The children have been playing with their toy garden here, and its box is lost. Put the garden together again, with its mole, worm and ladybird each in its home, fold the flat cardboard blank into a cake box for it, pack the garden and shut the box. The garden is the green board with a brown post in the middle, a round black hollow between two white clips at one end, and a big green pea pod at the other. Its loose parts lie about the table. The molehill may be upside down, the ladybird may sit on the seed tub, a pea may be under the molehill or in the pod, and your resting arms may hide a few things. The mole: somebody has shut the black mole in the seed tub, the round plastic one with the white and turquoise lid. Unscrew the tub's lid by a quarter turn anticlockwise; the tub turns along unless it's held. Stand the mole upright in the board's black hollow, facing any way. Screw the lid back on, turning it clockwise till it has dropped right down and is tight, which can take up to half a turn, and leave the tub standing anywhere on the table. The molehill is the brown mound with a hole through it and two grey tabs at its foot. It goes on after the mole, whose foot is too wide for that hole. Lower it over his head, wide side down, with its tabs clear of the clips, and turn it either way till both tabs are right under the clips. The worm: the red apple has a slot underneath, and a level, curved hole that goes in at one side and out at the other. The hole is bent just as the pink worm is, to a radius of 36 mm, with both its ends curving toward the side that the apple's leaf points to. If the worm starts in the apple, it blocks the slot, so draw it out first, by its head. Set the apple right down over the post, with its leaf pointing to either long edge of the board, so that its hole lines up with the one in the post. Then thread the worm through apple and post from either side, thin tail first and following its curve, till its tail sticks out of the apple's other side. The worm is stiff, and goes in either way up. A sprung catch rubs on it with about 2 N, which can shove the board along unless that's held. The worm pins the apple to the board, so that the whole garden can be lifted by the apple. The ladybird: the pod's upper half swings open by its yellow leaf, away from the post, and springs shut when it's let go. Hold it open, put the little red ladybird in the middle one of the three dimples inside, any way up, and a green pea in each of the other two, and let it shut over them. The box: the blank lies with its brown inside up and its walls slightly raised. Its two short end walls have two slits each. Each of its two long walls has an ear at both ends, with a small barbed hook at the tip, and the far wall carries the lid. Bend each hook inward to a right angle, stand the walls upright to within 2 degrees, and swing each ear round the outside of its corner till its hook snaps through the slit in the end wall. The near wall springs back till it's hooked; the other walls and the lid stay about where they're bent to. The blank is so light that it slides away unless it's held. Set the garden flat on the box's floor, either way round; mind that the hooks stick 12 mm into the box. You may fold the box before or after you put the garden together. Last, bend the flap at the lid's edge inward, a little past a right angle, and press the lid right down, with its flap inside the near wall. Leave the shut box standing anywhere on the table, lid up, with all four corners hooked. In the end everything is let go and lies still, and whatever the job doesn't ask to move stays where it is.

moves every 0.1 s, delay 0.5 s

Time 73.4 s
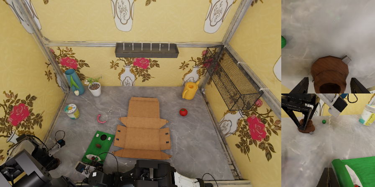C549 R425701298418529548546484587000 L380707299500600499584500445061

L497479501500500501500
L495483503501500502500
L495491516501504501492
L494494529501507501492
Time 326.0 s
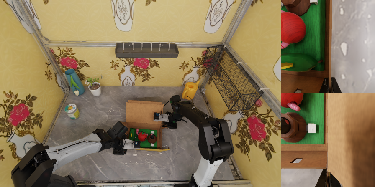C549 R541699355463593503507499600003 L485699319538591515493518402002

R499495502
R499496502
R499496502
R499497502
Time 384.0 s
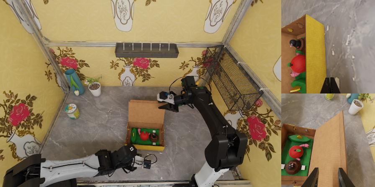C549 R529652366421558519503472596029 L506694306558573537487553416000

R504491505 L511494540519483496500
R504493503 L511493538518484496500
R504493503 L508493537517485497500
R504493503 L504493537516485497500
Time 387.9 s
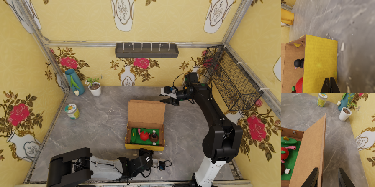C549 R532651373417551523505467594029 L522702316555557561497574433000

R501512499 L503500501
R501511498499501499500 L502501500
R501509498 L502502499
R501508498 L502501499
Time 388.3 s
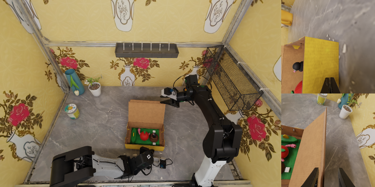C549 R532654374417552523506467594029 L523703317555558560496574433000

R501509497 L502501499
R501508497
R501505497
R501503498
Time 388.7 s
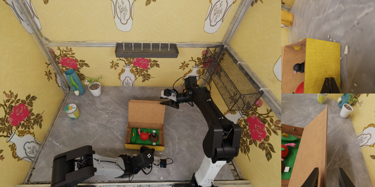C549 R532656374417552523506467594029 L523703318555558560496574433000

R501503498
R501502498
R501500498
R501498499
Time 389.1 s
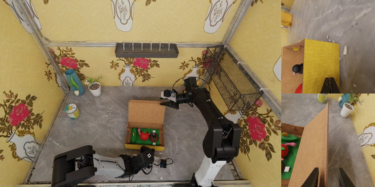C549 R532657374417552523506468595029 L523703317555559559494573432000

R501497499
R501497499
hold
hold
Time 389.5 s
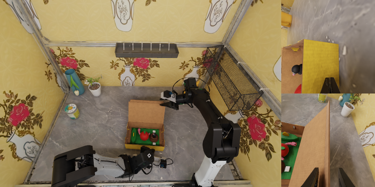C549 R533659373418552522506469595029 L523703317556559559494573432000

hold
hold
R500501499499500500471
R500501498499501500471
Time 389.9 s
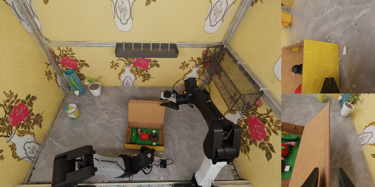C549 R533658373418552523506467594029 L523703317556559559494573432000

R499501496499501500488
R499501495
R499498502507500499500
R499495509516500499500
R498494508523500498498
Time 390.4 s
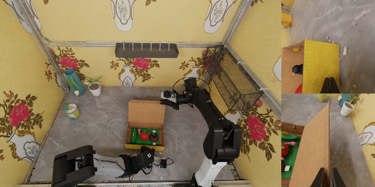C549 R533658373418553524506468594002 L523703317556558559494573432000

R498493506529499497498
R498492505531499497498
R498492506533499497498
R498491507534499497498
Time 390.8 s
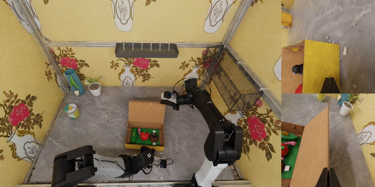C549 R533658372419552526507464593002 L523703317556558559494573432000

R497490507534499497498
R496489506534499497498
R496488506535499497498
R496488505535499497498
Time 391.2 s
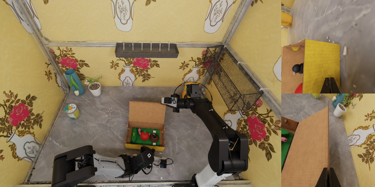C549 R534659371420546539508443582002 L523703317556558559494573432000

R496486505535499497498
R496486504535499497498
R496485503536499497498
R496484503536499497498
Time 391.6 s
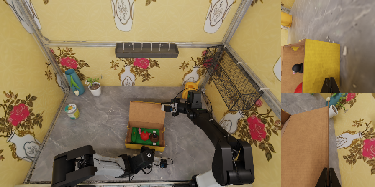C549 R534659370421535551506423563002 L523703317556558559494573432000

R496483502537499497498
R495483502537498497498
R495483501538498497498
R495482500538499497498
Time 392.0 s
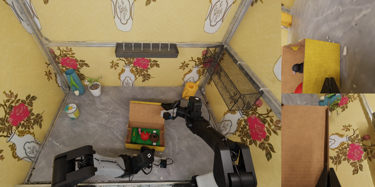C549 R534660370422522558504409540002 L523703317556558559494573432000

R495482498539499497498
R496485499530499497498
R496487499522499498498
R496489499514499499498
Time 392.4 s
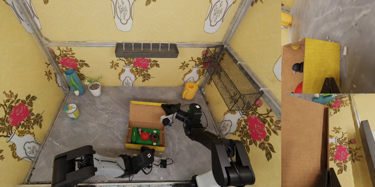C549 R534661369422508562502401515002 L523703317556558559494573432000

R496493499511499499498
R496497500508499499498
R496500501506499499498
R496500501505499499498
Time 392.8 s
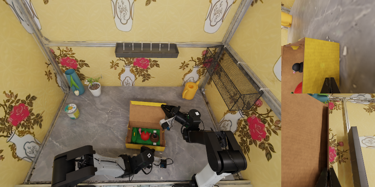C549 R534662369422496563500400494002 L523703317556558559494573432000

R496499500505499499498
R496499500505499499498
R496499500505499499498
R496499500505499499498
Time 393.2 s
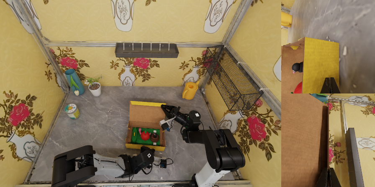C549 R534662369422494562500400491002 L523703317556558559494573432000

R496498500505499499498
R496498500504499499498
R496498500503499499498
R497499500
R498499500
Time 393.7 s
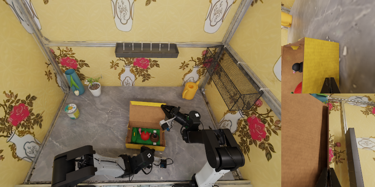C549 R534662369422494562500400490002 L523703317556558559494573432000

hold
hold
hold
R500507501491500500514
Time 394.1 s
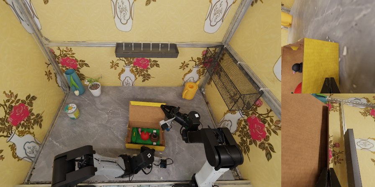C549 R534662369421493561500401487002 L523703317556558559494573432000

R500514502483500501508
R501512501477500501513
R502508500473500502505
R506504494474499503506
R511500489477499503500
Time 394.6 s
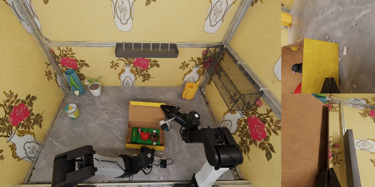C549 R533662369421493561499401487004 L523703317556558559494573432000

R519502484479499503500
R525502481480500503500
R529507481477500503495
R530512481473499504495
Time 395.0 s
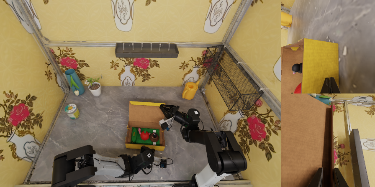C549 R533662369421502561498400501018 L523703317556558559494573432000

R529515487469499504493
R528514493468500504500
R521513497467501504500
R516514498466502505500
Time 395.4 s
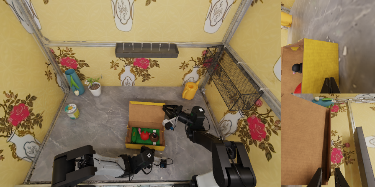C549 R539660364420509560499401514017 L523703317556558559494573432000

R510519498464501505500
R507523499463502506500
R505522498463502506500
R505521497463502505500
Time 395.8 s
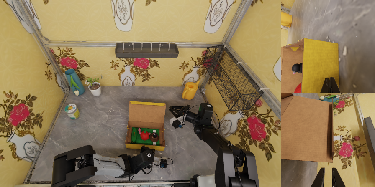C549 R548660365421521558500406535011 L523703317556558559494573432000

R505519498463502504500
R504519498463503504500
R504519496462503504500
R504519494462503504500
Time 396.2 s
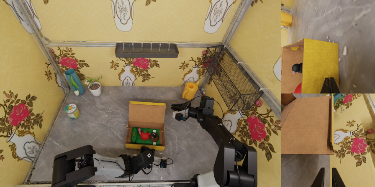C549 R549663368420534550502418558011 L523703317556558559494573432000

R503518493462503504495
R502517492462502504495
R500515491461502504500
R500514491461502504500
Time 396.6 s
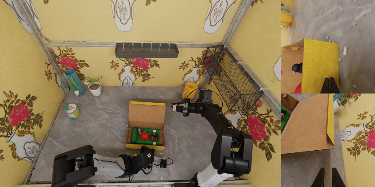C549 R550665373420544541504436577011 L523703317556558559494573432000

R496512491461503504496
R493511491461504504500
R484509494468504503500
R477508498474504503500
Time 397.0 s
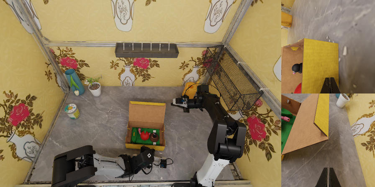C549 R552668378420552529505458591002 L523703317556558559494573432000

R473506494479504502500
R474504493483504502500
R480503492485504502500
R486503493487505501500
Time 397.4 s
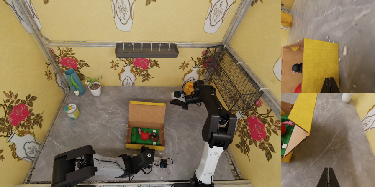C549 R549671382419556516505480598000 L523703317556558559494573432000

R490503493489505501500
R492504493489504501500
R493502492490504501500
R494500492491504501500
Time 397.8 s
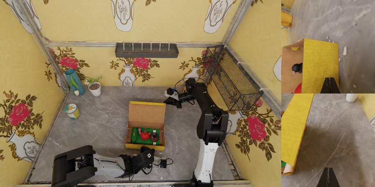C549 R539672382418557510504488599000 L523703317556558559494573432000

R494500492491503501500
R497500491491503500500
R498499490492503500500
R499499489492503500500
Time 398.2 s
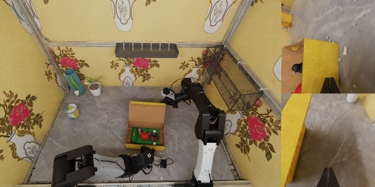C549 R535673382418557509505491600000 L523703317556558559494573432000

R501499489492503501500
R502498489492503501500
R503496490492503501500
R503495490492503501500
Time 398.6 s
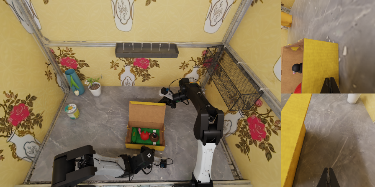C549 R533673383418557509505492600000 L523703317556558559494573432000

R503495489492503501500
R503495490494502500500
R502495492495502500500
R502496495497501500500
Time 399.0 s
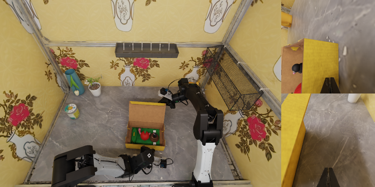C549 R532674383418557508505493600000 L523703317556558559494573432000

R501498497
hold
hold
hold
